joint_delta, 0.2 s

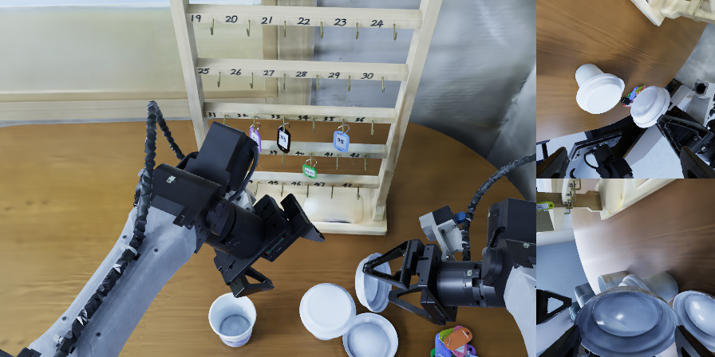R joints -11 94 60 -49 -56 11, 320 -147 130, 23 80 -55, -18 -52 -83, 79. L joints -24 103 94 -62 34 -58, 329 -18 190, 2 -61 -79, 47 -69 55, 93. Camera -2 -2 947, 51 2 -86, 1 -100 -2

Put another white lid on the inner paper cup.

R521444398739361670496 L519531548430574393501
